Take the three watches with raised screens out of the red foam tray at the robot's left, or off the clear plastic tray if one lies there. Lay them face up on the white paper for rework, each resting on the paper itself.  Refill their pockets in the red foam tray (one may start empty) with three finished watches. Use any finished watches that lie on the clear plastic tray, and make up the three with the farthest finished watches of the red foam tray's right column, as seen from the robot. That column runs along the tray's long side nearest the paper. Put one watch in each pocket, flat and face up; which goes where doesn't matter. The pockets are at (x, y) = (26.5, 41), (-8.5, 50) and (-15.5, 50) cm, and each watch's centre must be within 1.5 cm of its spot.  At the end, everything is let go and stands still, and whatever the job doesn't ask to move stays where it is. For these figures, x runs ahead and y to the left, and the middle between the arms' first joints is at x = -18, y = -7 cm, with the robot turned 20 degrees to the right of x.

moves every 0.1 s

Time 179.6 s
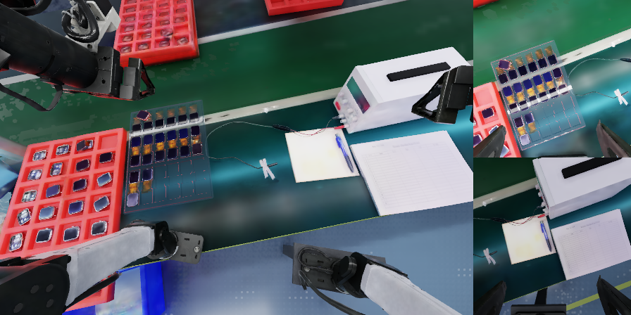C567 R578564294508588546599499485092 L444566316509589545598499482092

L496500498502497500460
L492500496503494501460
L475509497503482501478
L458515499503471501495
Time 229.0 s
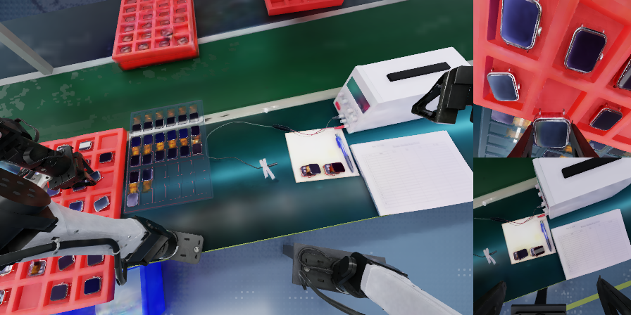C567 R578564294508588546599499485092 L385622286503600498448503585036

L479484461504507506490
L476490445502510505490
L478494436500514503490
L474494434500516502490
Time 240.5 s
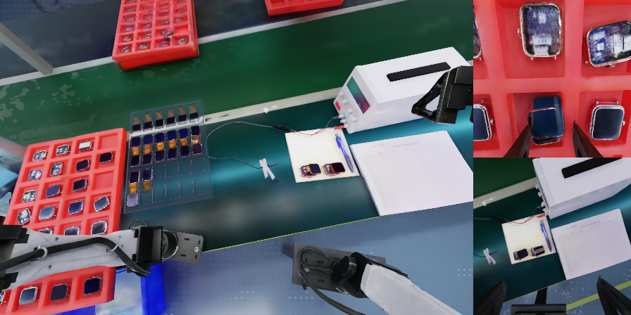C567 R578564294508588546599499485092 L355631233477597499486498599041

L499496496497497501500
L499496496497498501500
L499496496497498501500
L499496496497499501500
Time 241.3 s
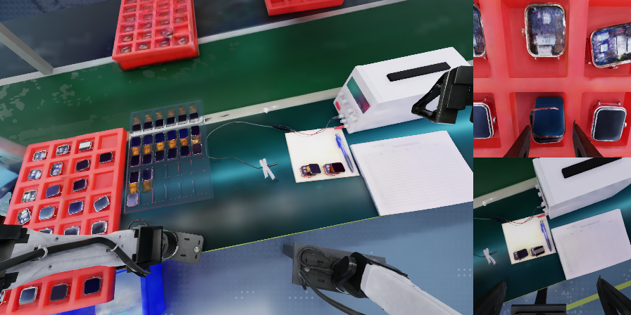C567 R578564294508588546599499485092 L355631233477597497484500599041

L499497499
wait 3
L500500496
L501500492
L501500489
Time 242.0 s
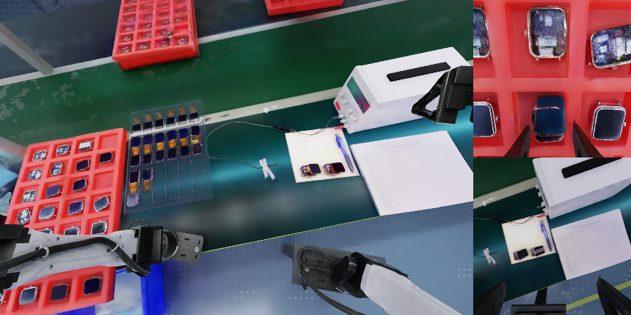C567 R578564294508588546599499485092 L355631232477597496484500599041

L501500488
L501500490
L501500494
L500500496
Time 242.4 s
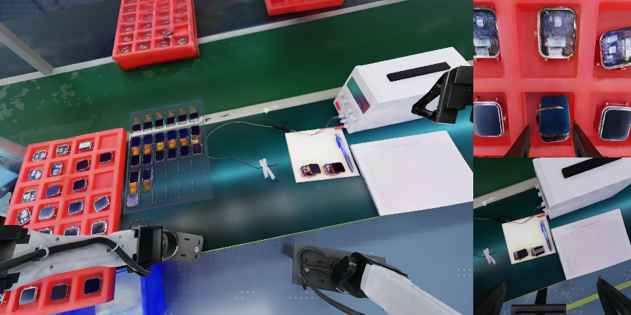C567 R578564294508588546599499485092 L355630231477597496484501599041

L500500496
L500500496
L500500496
L500500497
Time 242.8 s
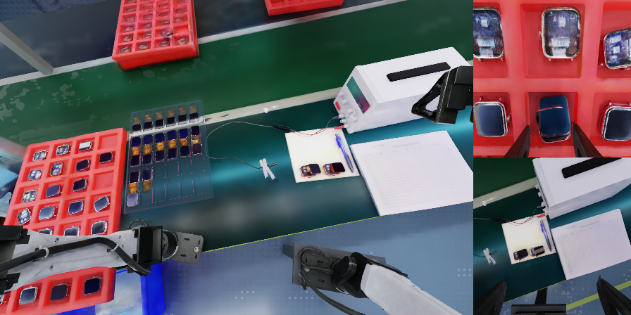C567 R578564294508588546599499485092 L356630230477597495484501599041

hold
hold
hold
hold
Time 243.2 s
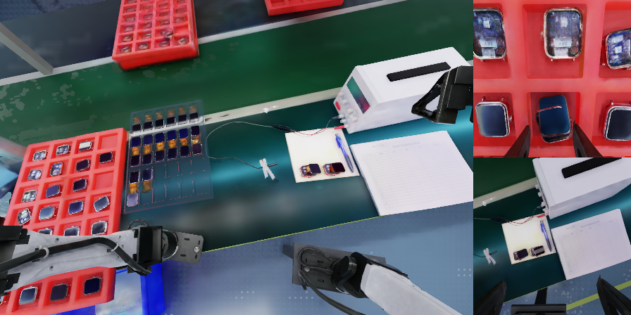C567 R578564294508588546599499485092 L356630229477597495484501599041

hold
L501500503501495500500
L502500504501490500500
L503500505501486500500
L504501504500483500500
L504501505500488499500
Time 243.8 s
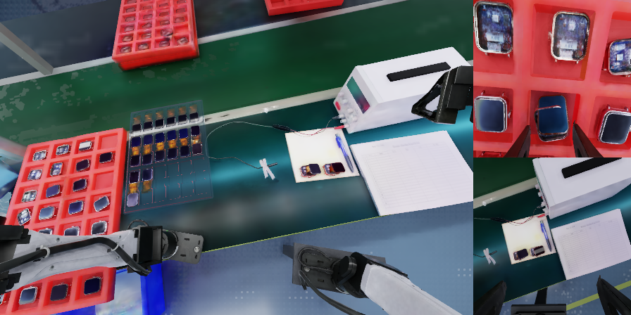C567 R578564294508588546599499485092 L355630230476597495473498596041

L505502503499492499500
L505503502498495499500
L505503502498497499500
L505503502498498498500
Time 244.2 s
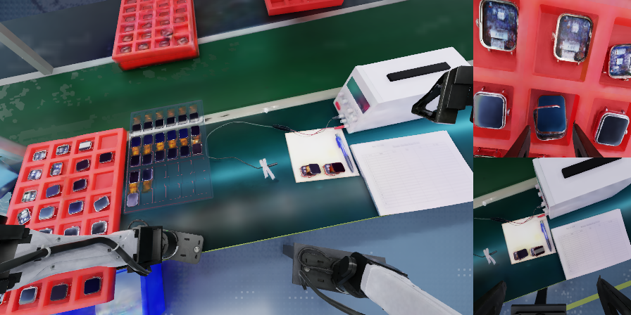C567 R578564294508588546599499485092 L355630230476597494469498595041

L505504502498499498500
L505504501
L505504501
L505504500
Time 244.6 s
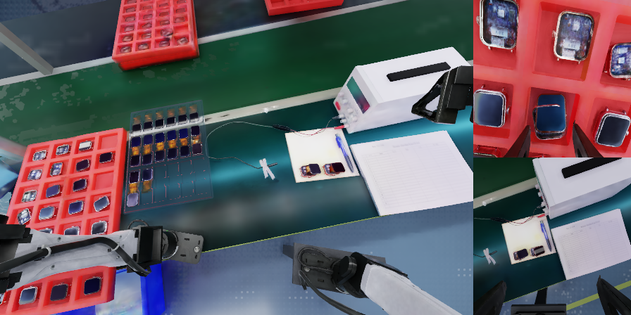C567 R578564294508588546599499485092 L356630230477597493468500595041

L504503500
L502502500
hold
L501503501
L502506501
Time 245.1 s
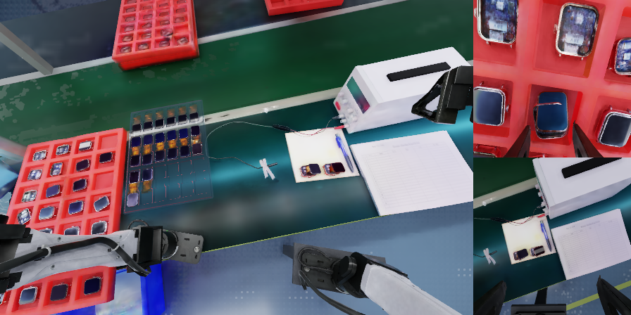C567 R578564294508588546599499485092 L357631230478597492468500595041

L501507501
L499507500
L498506500
L498506500
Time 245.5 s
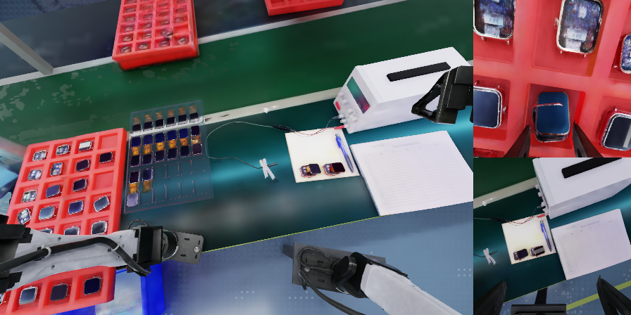C567 R578564294508588546599499485092 L357632230477597492468500595041

L498505500
L498505500
L499505500
L499505500
L499505500
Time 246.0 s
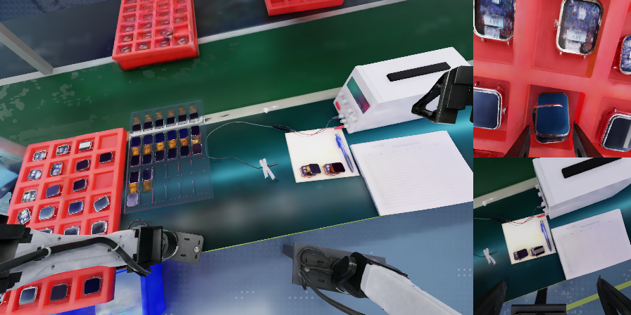C567 R578564294508588546599499485092 L357632230477597492468500595041

L499505500
L500505500
L501505500
L501505501
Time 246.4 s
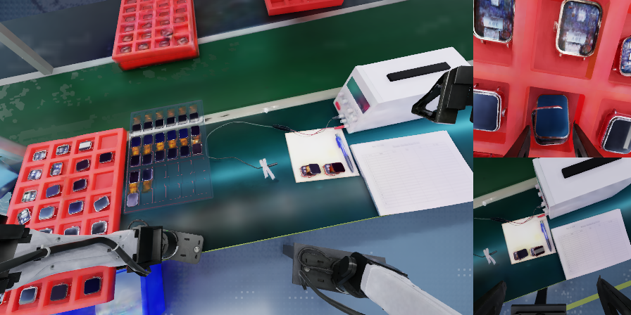C567 R578564294508588546599499485092 L357633230477597492468500595041

L500504501
L500502501
hold
hold
hold
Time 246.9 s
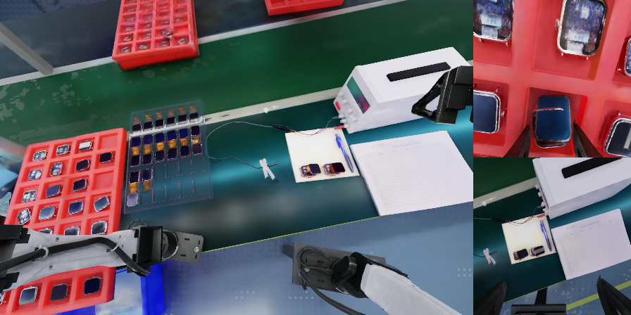C567 R578564294508588546599499485092 L357633230478597492468501595041

L500500501501500500488
L500500501500500500488
L500500501500500500492
L500500500500500500492
L500500501500500500492
L497486500500500502490
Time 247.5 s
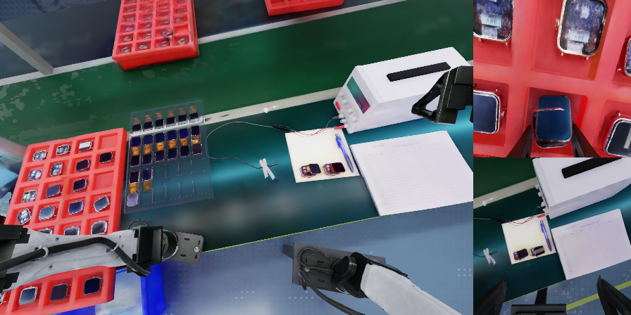C567 R578564294508588546599499485092 L357634230478597492468501595037

L494472500500500504490
L493462499500500504490
L491452499499500506490
L494451503499502507490
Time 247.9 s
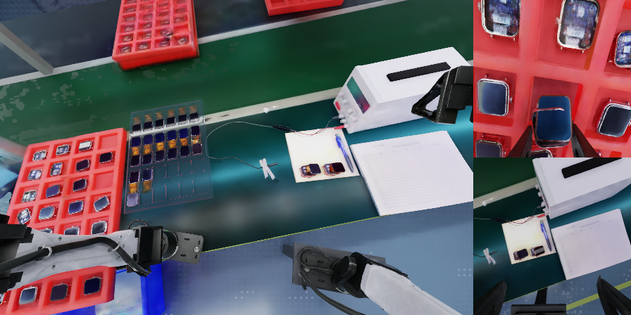C567 R578564294508588546599499485092 L358628231481598492468501595037

L496453508499505508490
L509467525499514508490
L522480540500523507490
L541490554500532503490
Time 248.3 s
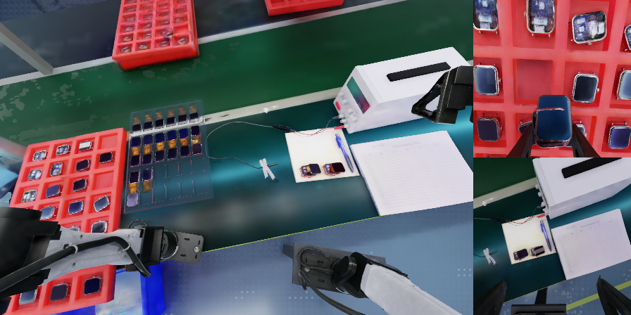C567 R578564294508588546599499485092 L364621240477597495484501599037

L550494559501536501490
L553493560501539501490
L553493559501539502490
L553494557502539503490
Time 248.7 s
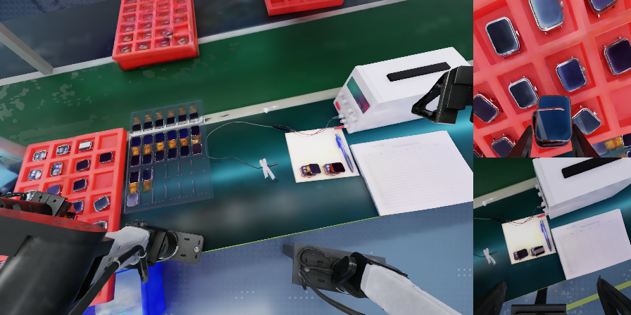C567 R578564294508588546599499485092 L382621262478597505527501596037

L555495555502538502490
L558495552502537501490
L559495550502536501490
L562495546502535501490
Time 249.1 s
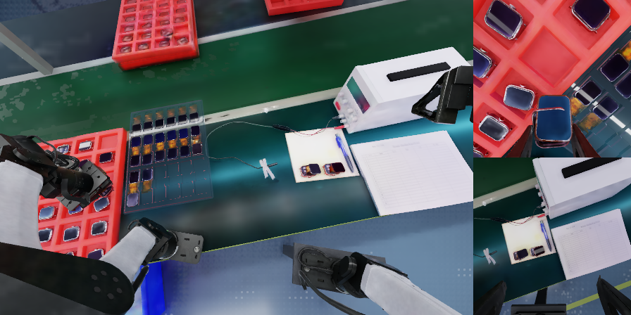C567 R578564294508588546599499485092 L402620281482597515568501573037

L563496543502534501490
L563494544503532501490
L562493546503531501490
L564493543503531501490
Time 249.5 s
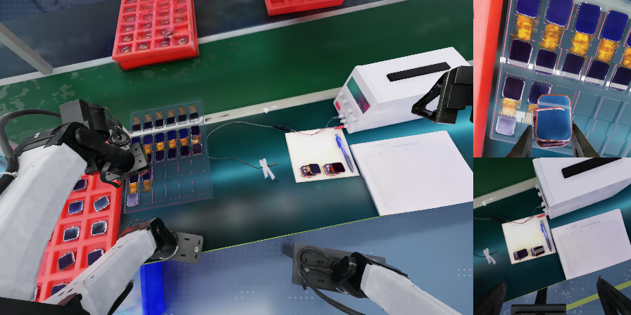C567 R578564294508588546599499485092 L426621296493597521593499536037

L565491542504531501490
L568487539505531501490
L570487536505531501490
L572488532505532501490
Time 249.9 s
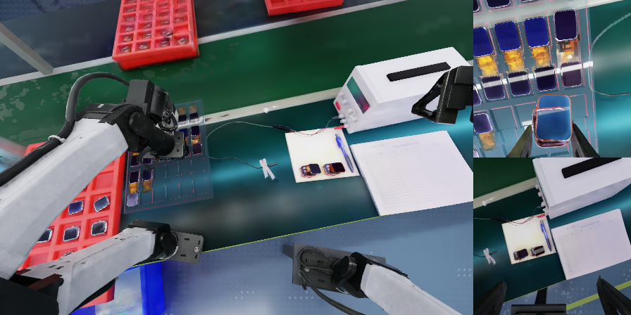C567 R578564294508588546599499485092 L452621307502597522600499495037

L574488529505532500490
L576488525505534500490
L579488522505535499490
L580490517504537499490
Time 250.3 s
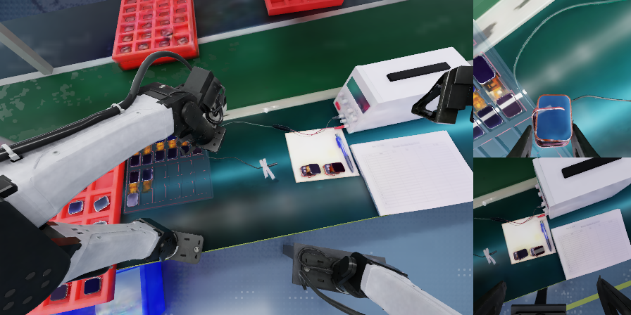C567 R578564294508588546599499485092 L478621313510597521591500458037

L582492514504537499490
L584497510504538498490
L586501507504539497490
L584502501502540497490
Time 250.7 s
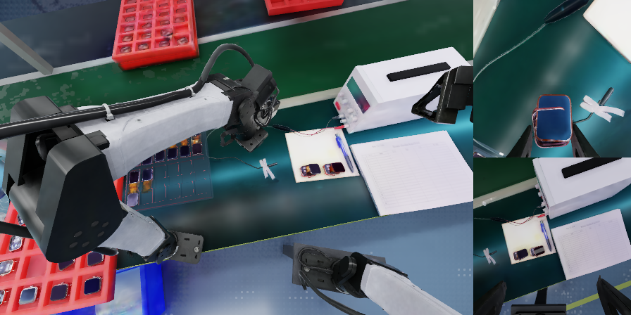C567 R578564294508588546599499485092 L505625315516597516566501425037

L582500496500540498490
L580495493501540498490
L579491492501539497490
L566489493501533496490
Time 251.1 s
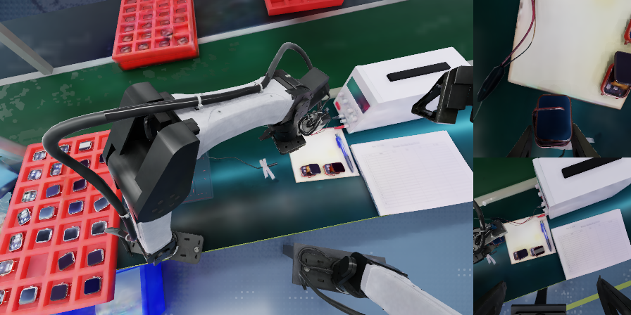C567 R578565294508588546599499485092 L531627312519598506531500405037

L554489495501527495490
L534490498501518496490
L522491500501512496490
L511503500501507497490
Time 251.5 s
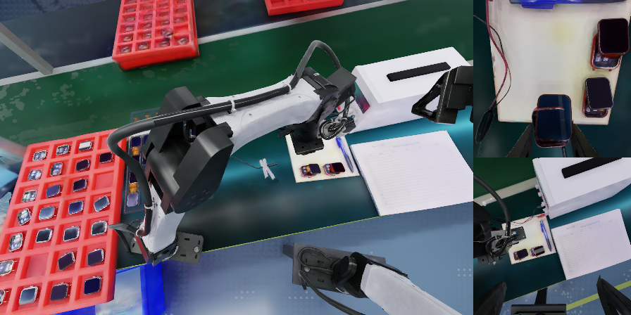C567 R578565294508588546599499485092 L541627310522598503514500401037

L506515500500505497490
L504520500499503498490
L499523496497502500490
L500518497
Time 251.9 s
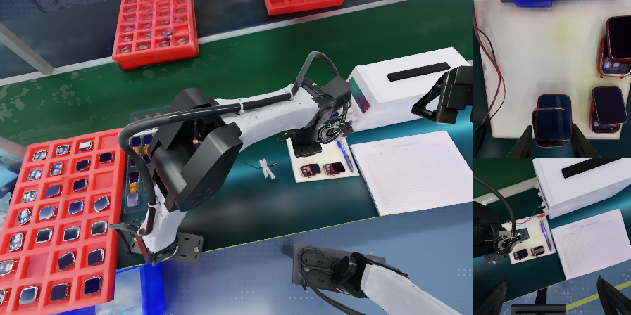C567 R578565294508588546599499485092 L542633311523597503512501401037

L500512498
L501508499
L500506499
L500504499
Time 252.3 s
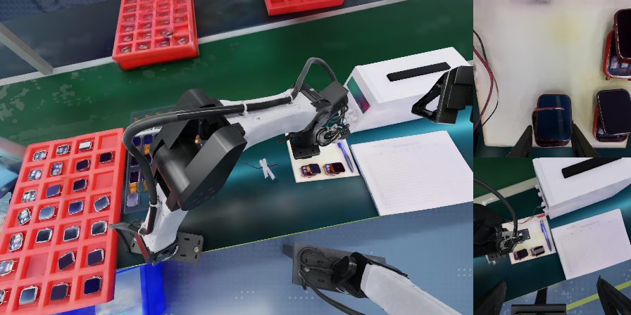C567 R578565294508588546599499485092 L542636311523597503512500401037

L500502499
hold
hold
hold
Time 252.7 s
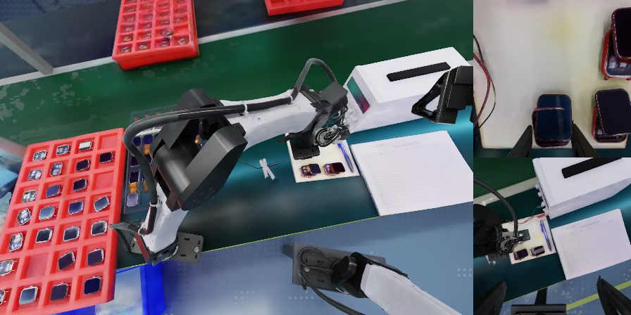C567 R578565294508588546599499485092 L543636310524597502511500401037

hold
hold
hold
hold
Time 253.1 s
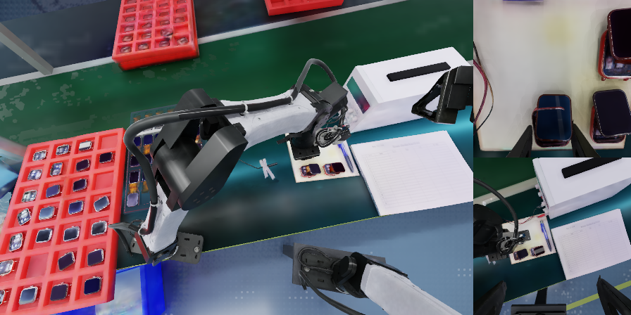C567 R578565294508588546599499485092 L543636310524597501510499400037

hold
L500501500501500500514
L500501500501500500514
L501484501501500499509
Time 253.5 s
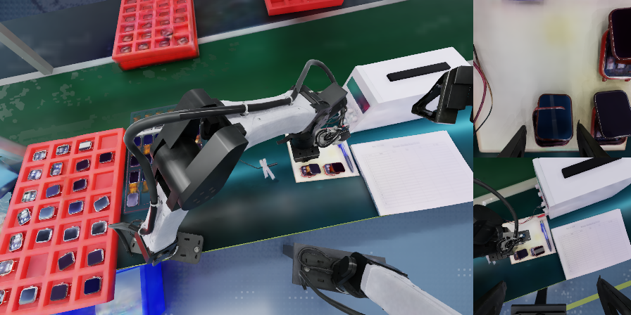C567 R578565294508588546599499485092 L543636310524597501510499400049

L503467503503500498500
L505456504503500497500
L509446508505500494500
L500455506505498495500
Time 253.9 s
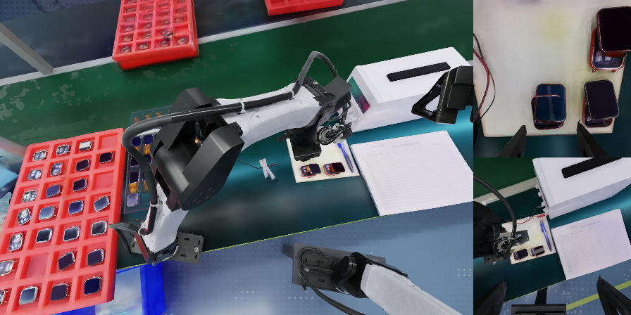C567 R578565294508588546599499485092 L542632309521598499510497401050

L491464503504497496500
L471471504504490497500
L450478505503483499500
L433481509503476500500
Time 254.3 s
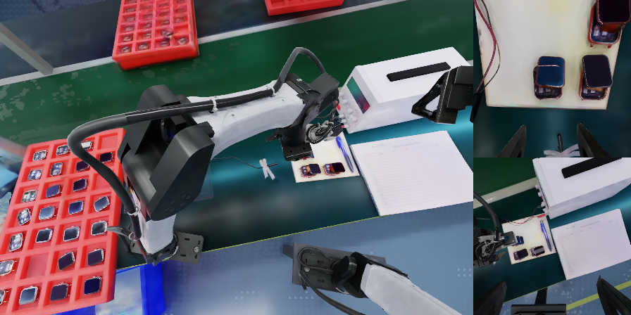C567 R578565294508588546599499485092 L531628308521598500518497402050

L424480510504472501500
L418477507504470502500
L416474505503470503500
L417474505503470503500
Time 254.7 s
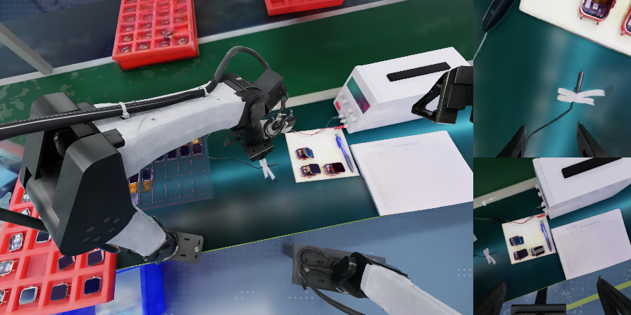C567 R578565294508588546599499485092 L504624308517598505546496411050

L417477505502470504500
L417484504502470504500
L417489504502471504500
L416492503501472504500
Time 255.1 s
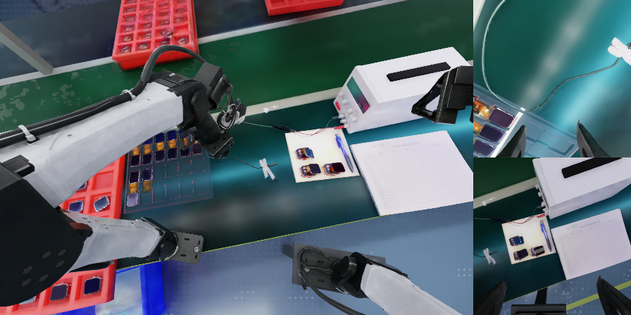C567 R578565294508588546599499485092 L476621309512599507572496431050

L417493502500473505500
L417493501500474505500
L418493500500476505500
L417493503500477505500
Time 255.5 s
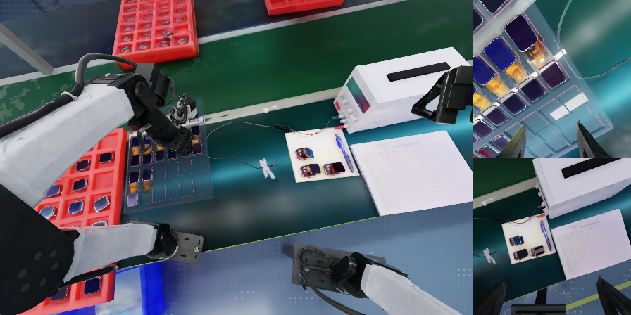C567 R578565294508588546599499485092 L448620310508599507591496459050

L417493505499477505500
L416493505498478505500
L415493507498478505500
L414492505498478505500
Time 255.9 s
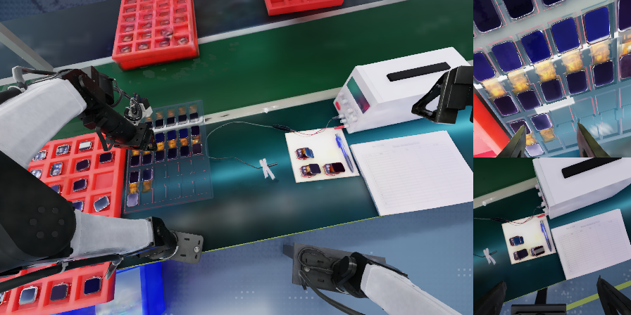C567 R578565294508588546599499485092 L421621310505600504599495488050

L414492504498478505500
L417492503498479504500
L420493502497479504500
L433497501497482504500
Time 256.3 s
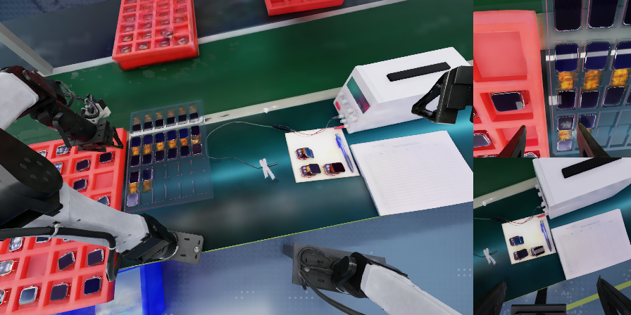C567 R578565294508588546599499485092 L394621311504600501599496514050

L445500501498485504500
L465506499498490504500
L478510498498493504500
L487509499499496504500
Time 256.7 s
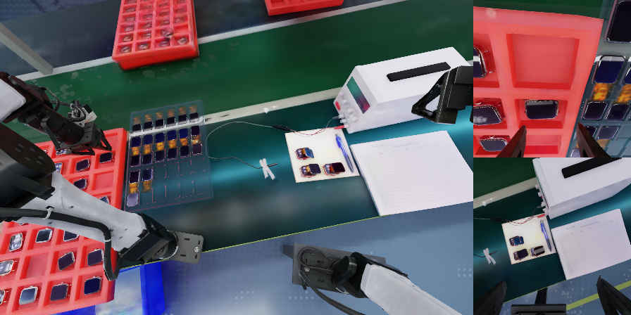C567 R578565294508588546599499485092 L384625311504600500597497523050

L490508498499497503500
L494507495498497502500
L495506494498497502500
L496503495498498502500
